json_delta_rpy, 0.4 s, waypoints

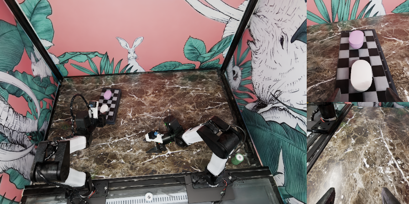R 179 4 64, -15 91 -39, 99 16 -2, 61. L 382 257 97, 87 -21 -45, -23 -97 1, 61. Camera -166 -9 986, 56 -4 -83, -7 -100 -1

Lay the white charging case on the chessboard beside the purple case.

{"right": {"rotation": {"roll": 0.0, "pitch": 0.1, "yaw": 0.0}, "grip": 0.66}, "left": {"position": {"x": 1.2, "y": -0.5, "z": 2.3}, "rotation": {"roll": -0.1, "pitch": -0.9, "yaw": -0.2}, "grip": 0.66}}
